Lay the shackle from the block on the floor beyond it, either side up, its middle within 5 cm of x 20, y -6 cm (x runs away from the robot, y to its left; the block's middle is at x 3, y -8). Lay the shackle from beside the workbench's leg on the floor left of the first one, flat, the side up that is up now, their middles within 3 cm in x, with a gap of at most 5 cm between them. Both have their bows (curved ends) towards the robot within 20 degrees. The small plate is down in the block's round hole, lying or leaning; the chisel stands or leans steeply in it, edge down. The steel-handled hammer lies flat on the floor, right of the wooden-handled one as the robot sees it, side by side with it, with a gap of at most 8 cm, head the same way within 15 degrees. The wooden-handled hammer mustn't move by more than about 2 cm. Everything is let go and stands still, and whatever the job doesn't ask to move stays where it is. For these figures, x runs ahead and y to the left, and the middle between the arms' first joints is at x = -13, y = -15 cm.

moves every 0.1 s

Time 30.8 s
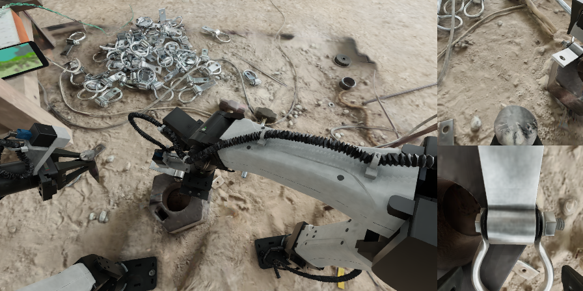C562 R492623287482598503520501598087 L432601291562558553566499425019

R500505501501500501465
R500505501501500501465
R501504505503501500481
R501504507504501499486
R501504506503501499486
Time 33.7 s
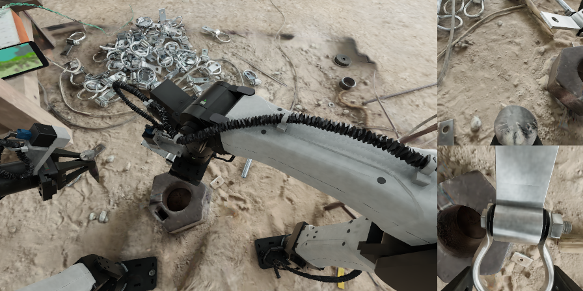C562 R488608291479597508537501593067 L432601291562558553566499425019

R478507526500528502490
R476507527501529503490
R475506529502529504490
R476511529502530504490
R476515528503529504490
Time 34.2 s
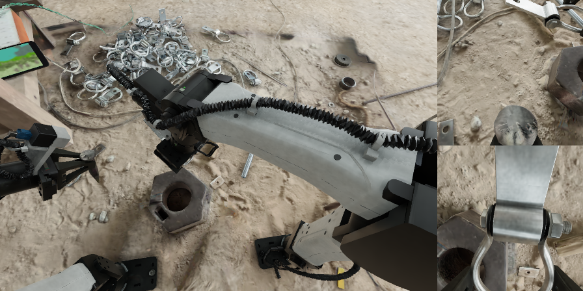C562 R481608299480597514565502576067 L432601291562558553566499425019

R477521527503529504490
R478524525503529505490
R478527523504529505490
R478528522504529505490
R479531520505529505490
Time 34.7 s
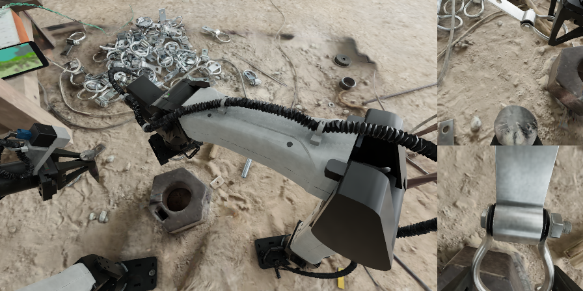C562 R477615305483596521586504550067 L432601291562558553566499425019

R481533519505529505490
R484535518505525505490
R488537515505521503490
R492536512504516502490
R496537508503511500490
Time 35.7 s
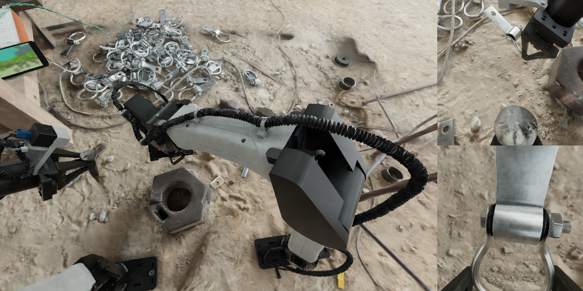C562 R471627310484594529597509524067 L432601291562558553566499425019

R502531502502501497490
R501531502502501497490
R502528502502501497490
R502525502502501496490
R502523501502501496490
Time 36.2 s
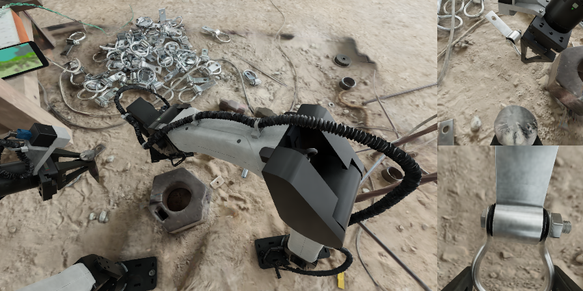C562 R471629311483594529597510524067 L432601291562558553566499425019

R502522501502501496490
R502521501502501496490
R502521501502501497490
R503519500501501497490
R503512500
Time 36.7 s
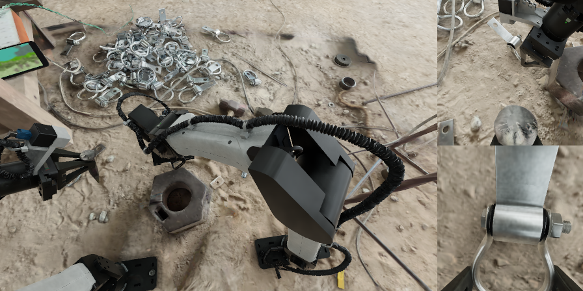C562 R472635310487595529597506524067 L432601291562558553566499425019

R500503502
R499499502
hold
hold
hold
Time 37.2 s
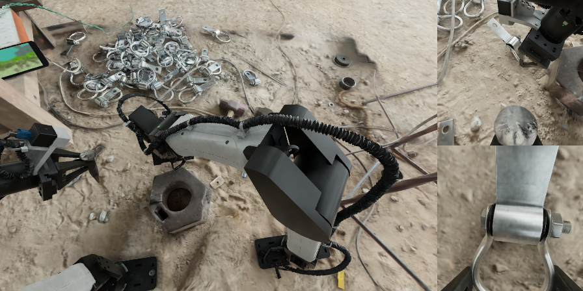C562 R471635311487594531597506523067 L432601291562558553566499425019

hold
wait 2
R501499499500500500514
R500498499500500500513
R500497499500500500510
R501498498
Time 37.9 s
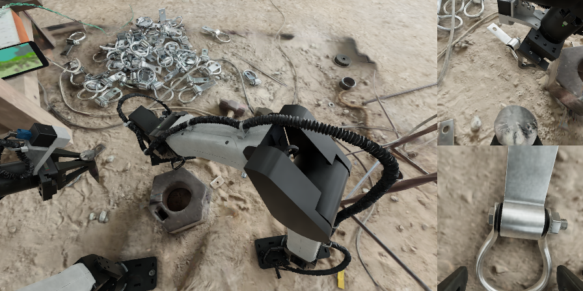C562 R471635311487594531597506523079 L432601291562558553566499425019

R503476497
R506455495
R515454491496508501500
R522457487494515502500
R530474483492521502500
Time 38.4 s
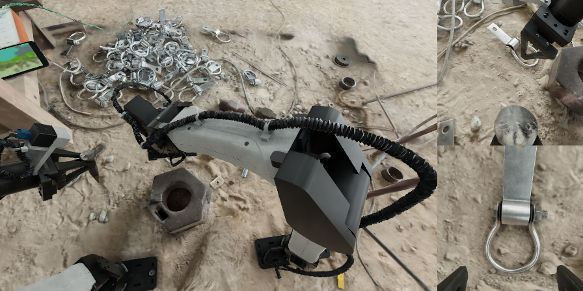C562 R473625310486594532598510516079 L432601291562558553566499425019

R536489480489524500500
R540499479487526500495
R543503477486526499495
R542503477486527500492
R541501478486527502494
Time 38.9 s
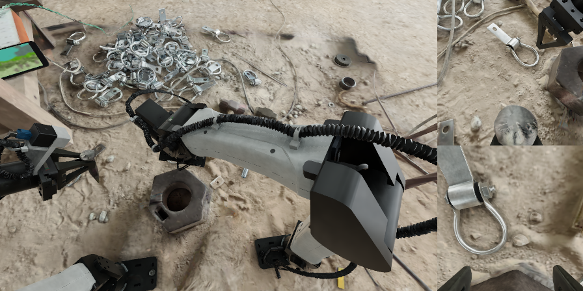C562 R483625305492596527598512486071 L432601291562558553566499425019

R540501477486527502492
R539501476485527502494
R539502476485527502492
R539503475485527502495
R540503473484527502492
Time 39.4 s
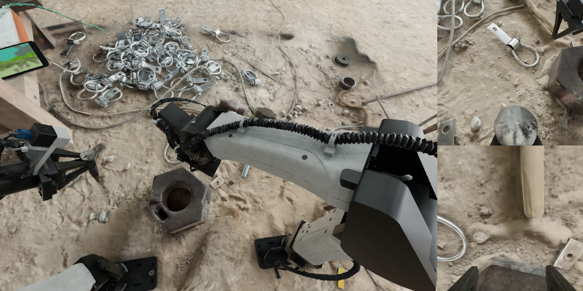C562 R495626300495598520588513455058 L432601291562558553566499425019

R538502473484527502494
R537504473484527502492
R535506473484526502495
R528505476486520501500
R521508479489513501500
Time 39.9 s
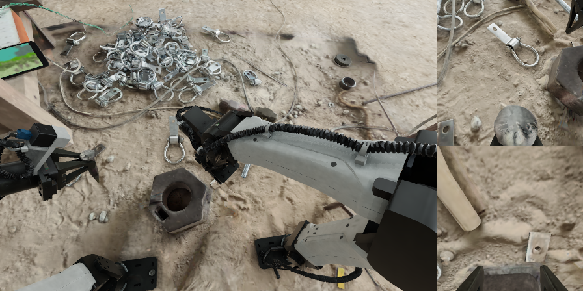C562 R505628296496599512572511432050 L432601291562558553566499425019

R515510482491508500500
R513512484492505500500
R508510489493504501500
R506508492494504502500
R506508492494503502500
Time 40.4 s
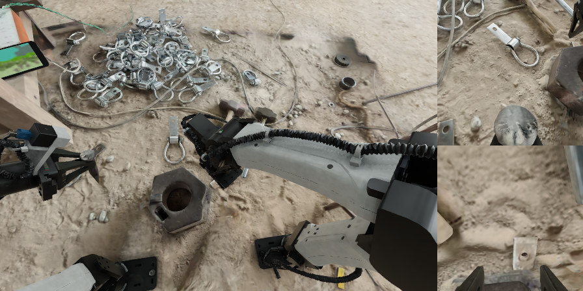C562 R508633293497600509568508428050 L432601291562558553566499425019

R507510491494503501500
R507510491494503501500
R506509491494503501500
R506507491494502501500
R506505491494502501500
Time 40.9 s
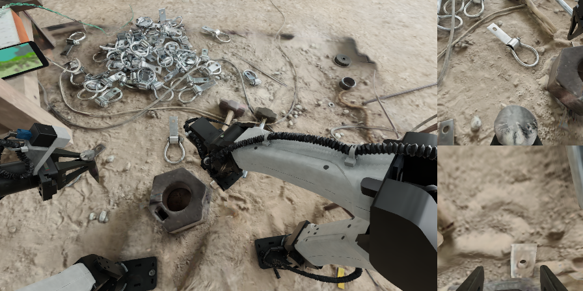C562 R508635293497600509568509427050 L432601291562558553566499425019

R506503491493502500500
R506503492493502500500
R506502492493502500500
R505502492493502500500
R505502491494501500500
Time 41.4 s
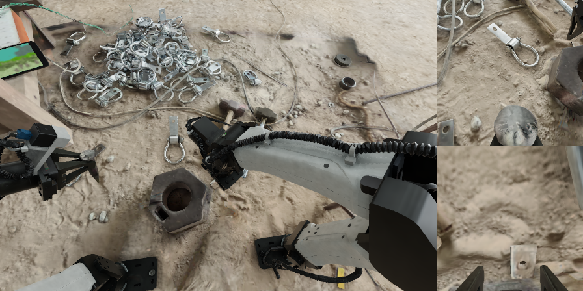C562 R508635293495600508566509426050 L432601291562558553566499425019

R505502491495500499500
R506502492496500498500
R506502494497500498500
R505502496
R503501497
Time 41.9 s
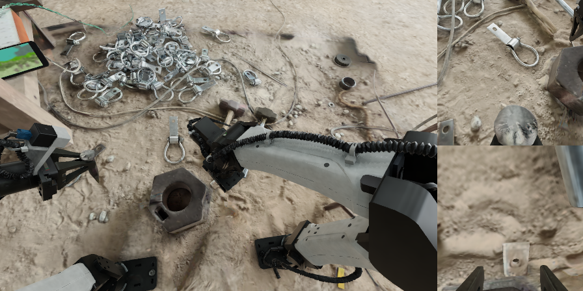C562 R509636291495600504566506425050 L432601291562558553566499425019

R502501499
hold
hold
hold
R498505499502500501500
R497510498504499503500
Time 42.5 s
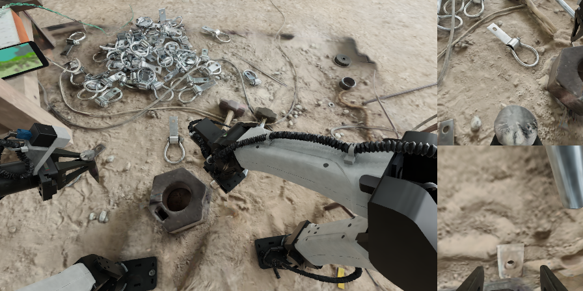C562 R511637290497600502566504425050 L432601291562558553566499425019

R496511500504499503500
R491508506506500505500
R486503511507500506500
R487505511506500505500
R487508511506500505500
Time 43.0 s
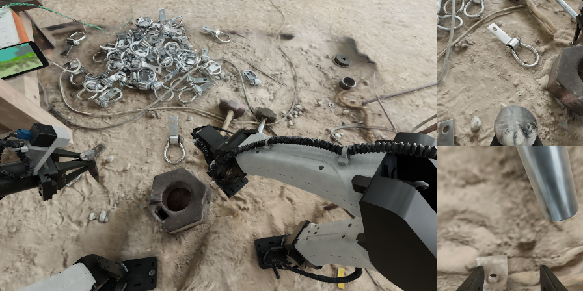C562 R513640288498600501566502425049 L432601291562558553566499425019

R487510510506500505500
R487510510506500505500
R487510510506500505500
R487510510506500505500
R487509510506500504500
R487509510505500504500
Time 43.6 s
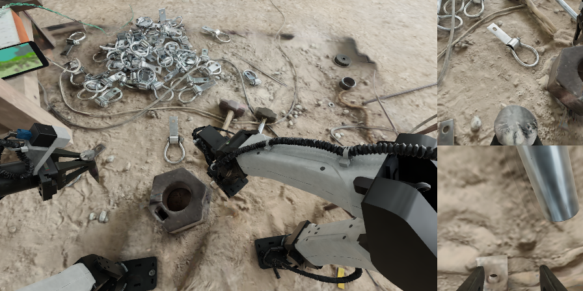C562 R513640288498600501566503425049 L432601291562558553566499425019

R487509510505500504500
R487509510505500504463
R487509510505500504463
R491509506504499503481
R497509500
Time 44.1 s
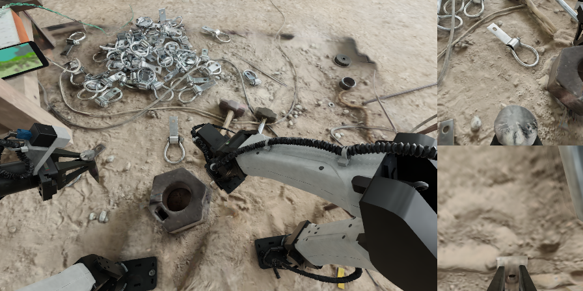C562 R510640291493600506566509425013 L432601291562558553566499425019

R498510499
R498510499
R498499499
R498489499
R498474499
R498459499
R495461502
R492469505503499502500
R495484502
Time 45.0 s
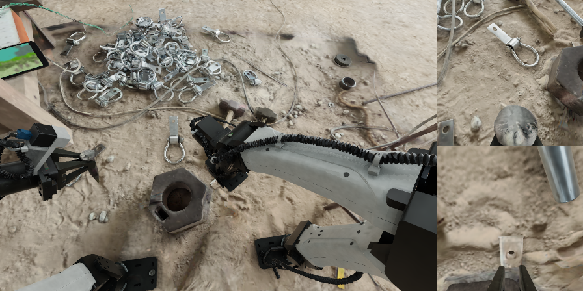C562 R511632290495600505566507425013 L432601291562558553566499425019

R495489502
R493489504503499502500
R491489505503499503500
R492491505503499503500
R494493504503500502500
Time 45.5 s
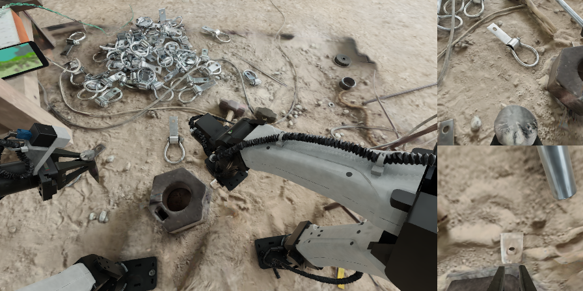C562 R510631290495600505566507425013 L432601291562558553566499425019

R496495502
R498496501
R499497502
R500499502
hold
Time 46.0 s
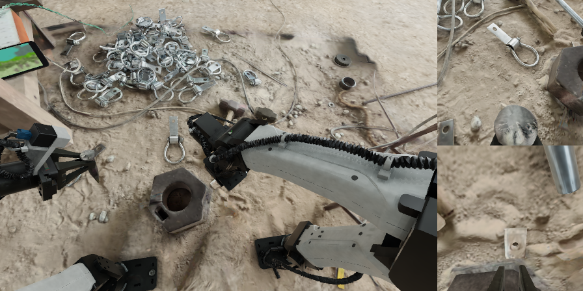C562 R509630290493600506566509425013 L432601291562558553566499425019

hold
hold
R497510499499500501519
R494519496498500503519
R494519496498500503510
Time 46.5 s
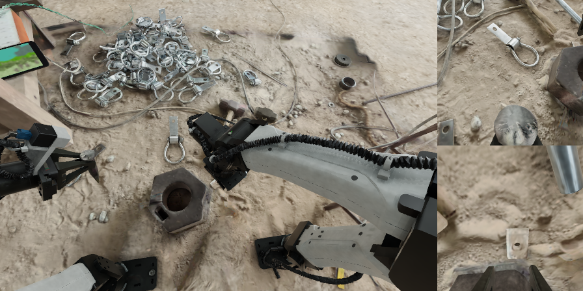C562 R509630291492599507565510425031 L432601291562558553566499425019

R494526494497499503511
R494529492495499502511
R494530491495499502506
R495529492495499502500
R496525493496500502500
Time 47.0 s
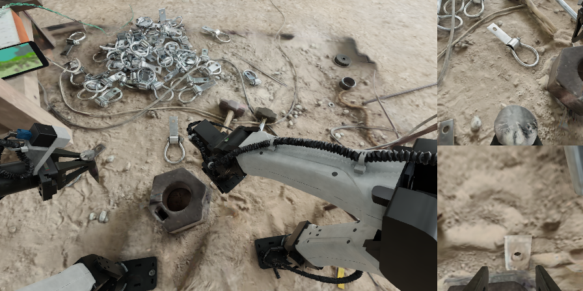C562 R507636290491599506566511425042 L432601291562558553566499425019

R497524494496500502500
R498522494496500502500
R499522493496499501500
R499521493496499501500
R500522493496499501500
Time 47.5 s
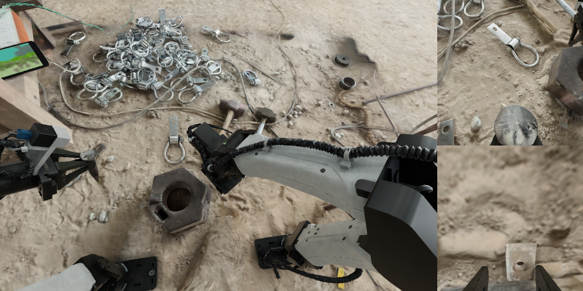C562 R507639290490599507565511425042 L432601291562558553566499425019

R500522493496499501500
R500520493496499501500
R500517493496499501500
R500515493496499501500
R501515492496499500500
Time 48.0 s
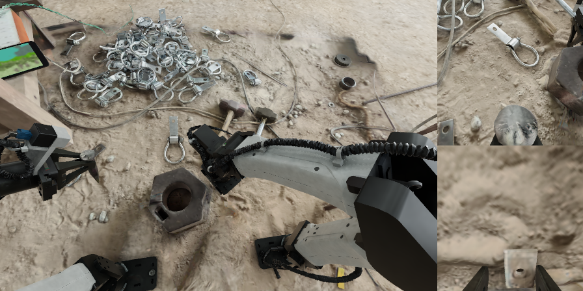C562 R507640290490599507565511425042 L432601291562558553566499425019

R502515492496499500500
R502515492496499500500
R502514492496499500500
R503514492496499500500
R503514492496499500500
R503514492496499500500
R503514492496500500500
R503514492496500500500
R503507492496500500500
R503499492496499499500
R502498491497497501500
R500497490499494504500
R500498490498494504500
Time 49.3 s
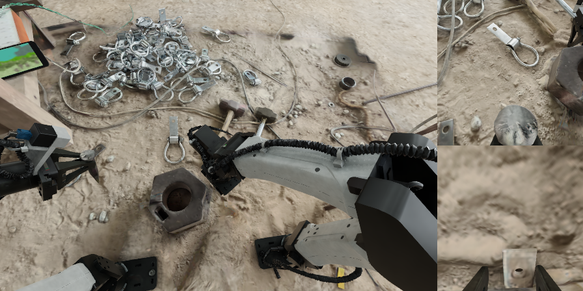C562 R507640290489599506566512425042 L432601291562558553566499425019

R500498492499495503500
R499499495499496502500
R499500497500497502500
R499502497500497502500
R499504497500497502500
R500506496500497501500
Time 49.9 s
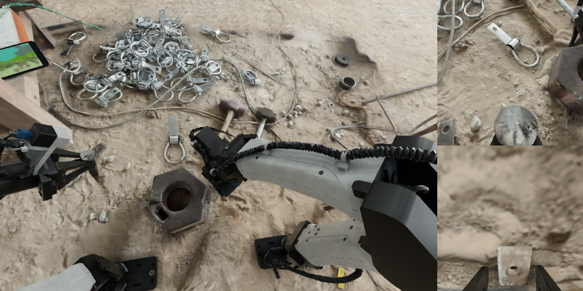C562 R507641289488599505567512427042 L432601291562558553566499425019

R500508496
R500509496
R500510495499497501500
R500510495499497501500
R500510495499497501500
R500510496498497500500
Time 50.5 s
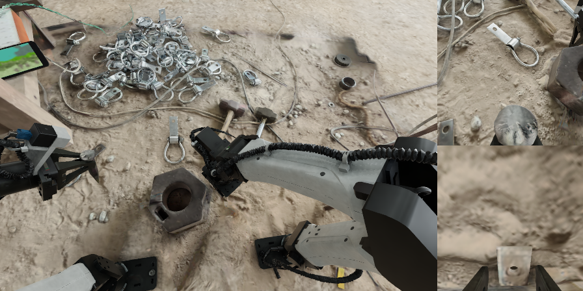C562 R507641289487599506567513427042 L432601291562558553566499425019

R500510496498497500500
R500510496498497500500
R500510496
R500509496
R501509496
R501509495501497502495
R502509495502497503495
R503510494502497503494
R503510493
R502510493
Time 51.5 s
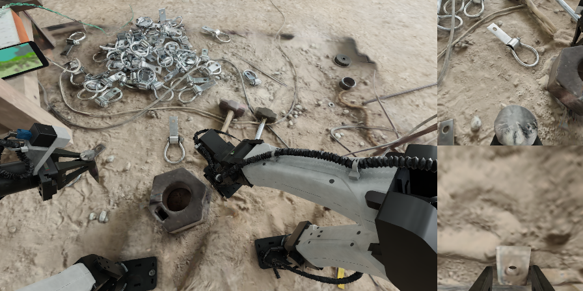C562 R507641289484598509566517427034 L432601291562558553566499425019

R501510494
R502510494498498500478
R501510494498497500478
R499509497500497501487
R499509497500498501487
R499509497500498501487
R499509497
R499509497
R499509497
R499509497
R499509497
R499509497
R499509497
R499509497
R500487498
R501466499
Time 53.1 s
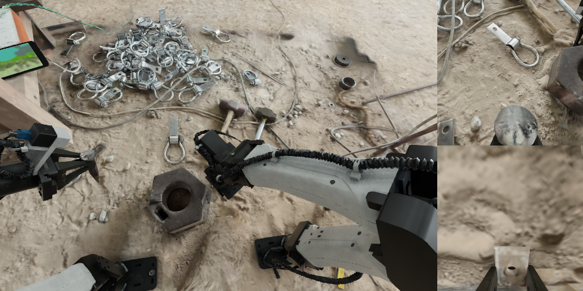C562 R508640288485599508567516427026 L432601291562558553566499425019

R493447496499496499490
R483431494500494499490
R471436485499490495490
R470448474497488489490
R474464472495490485490
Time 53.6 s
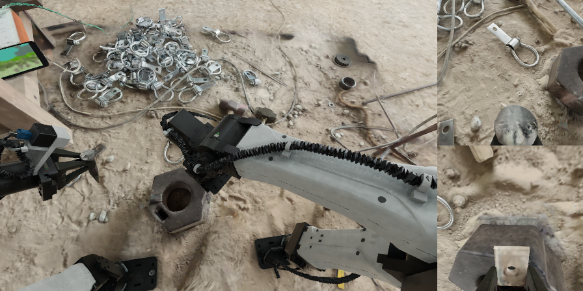C562 R493618285483598508576518437026 L432601291562558553566499425019

R477475474495492484490
R486481480496494484490
R486493482498495485490
R483504483499494486490
R485512485499495487490
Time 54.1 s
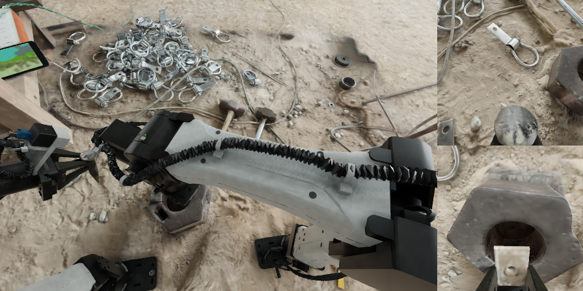C562 R480615276495600501584505447026 L432601291562558553566499425019

R493522492500497490490
R500526498501500494490
R504529503502501496490
R503532503502501497490
R500530504503501498490
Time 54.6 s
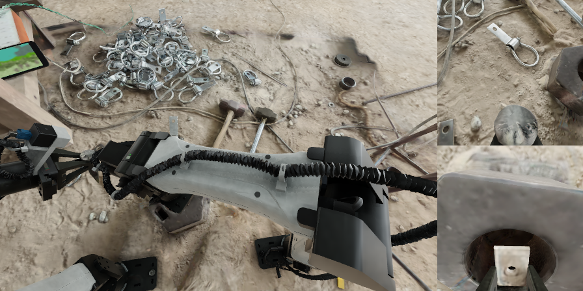C562 R480625273502600499585498448026 L432601291562558553566499425019

R499520505503501499490
R498516505503500500490
R499515504
R501517504
R502517503502500498490
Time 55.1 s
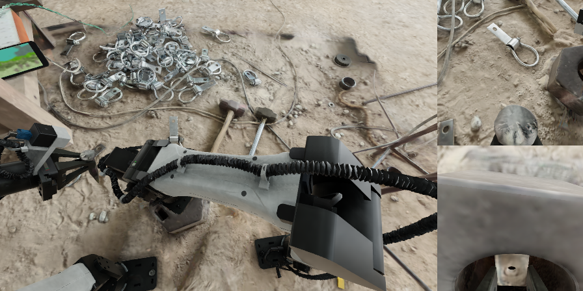C562 R479630274501600500585499448026 L432601291562558553566499425019

R502515503502500498490
R502514503502500498490
R502514503502500498490
R503513503502500498490
R503510503502500498490
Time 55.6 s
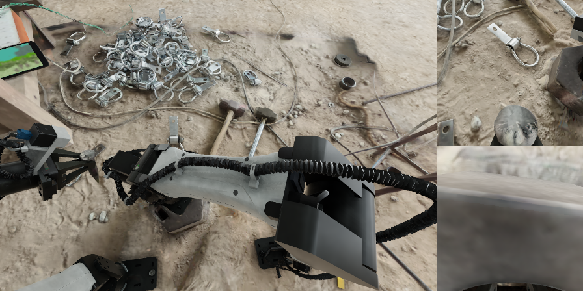C562 R479634274501600500585499448026 L432601291562558553566499425019

R502508503
R501506503
R502506503
R502506503
R501506503
R501505502
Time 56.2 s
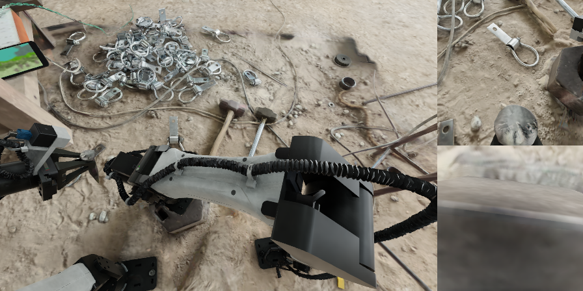C562 R479635274502600501585499448026 L432601291562558553566499425019

R500503501
R499502500
hold
hold
R500501499500500499514
R500501499500500499507
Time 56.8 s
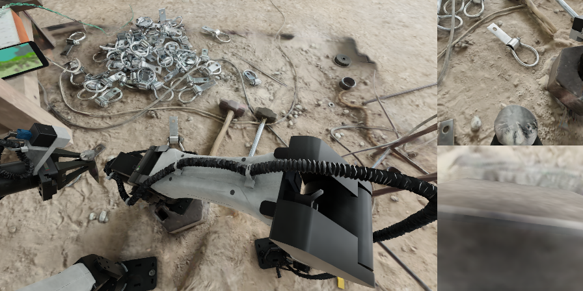C562 R480635274503600502585499448026 L432601291562558553566499425019

R500500500500500499505
R499500500500500500505
R499485500500500500505
R499470500500500500505
R499457500500500500505
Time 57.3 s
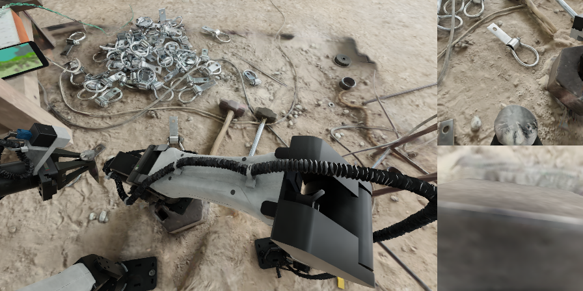C562 R479633275503600502585499448030 L432601291562558553566499425019

R503445502
R511440503
R519439503
R532444508500496498500
R542451514501492498500
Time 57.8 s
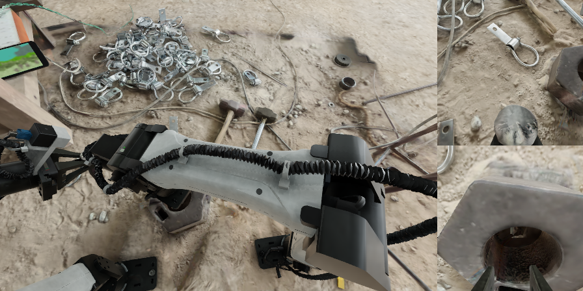C562 R478620276501600503586500449031 L432601291562558553566499425019

R549458519502490497500
R552464520502489497500
R555471518502487496500
R556476517501486495500
R555476518502486496500 L514497496501505499490
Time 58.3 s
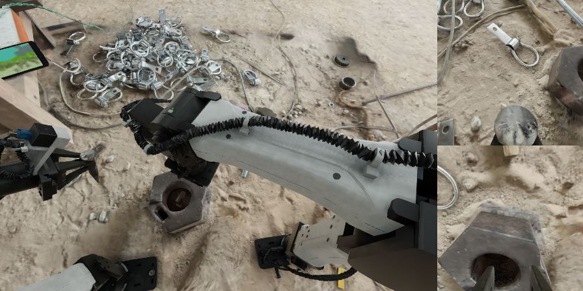C562 R494611287501600506591501458031 L432601291562558553566499425019

R553475518502485497500 L527495492501511497490
R552475516502485497500 L539493489501515496490
R551475516502484497500 L547491484501517494490
R551477515502484497500 L549490482501517493490
R551478514502484497500 L548489482501516492490
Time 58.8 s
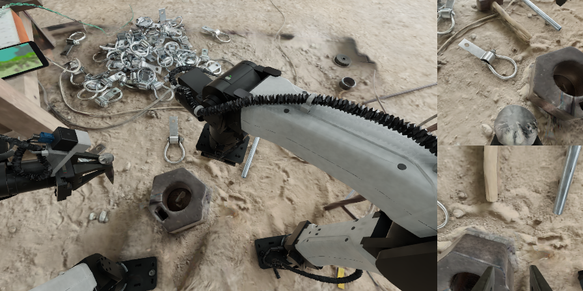C562 R509606297501600510595502470031 L445600288572556541550500413019

R551478513502484497500 L548489482500516492490
R550477512502484497500 L548488482500516492490
R548477511502484497500 L547488482500516492490
R535481504501487497500 L547488481499516491490
R521483497501490498500 L547489481499516491490
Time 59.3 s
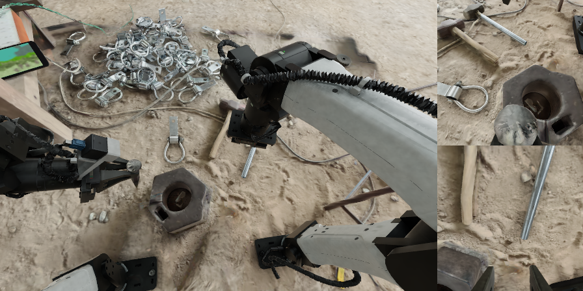C562 R524603305503599511598500481031 L462596283582552524527501404019

R511485492501492499500 L544489482498514491490
R508485492501495500500 L543489483498514492490
R508484492501497500500 L543489484498514492490
R508484492 L541491487499513492490
R506486493 L538502489499510493490
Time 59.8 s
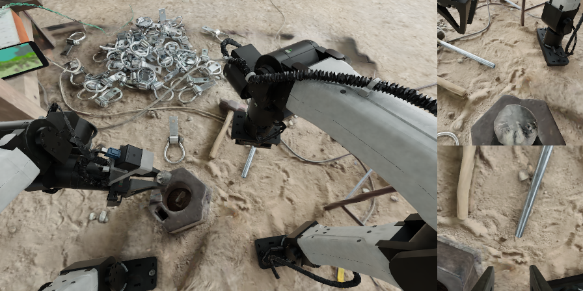C562 R526602304503599511599498487031 L478594276588547505506499400019

R503489496 L536513492500508494490
R501493500 L526513496500505495490
R500497502 L516520503501501496490
R500499502 L508526508503498496490
R500500502 L505534507503499496490
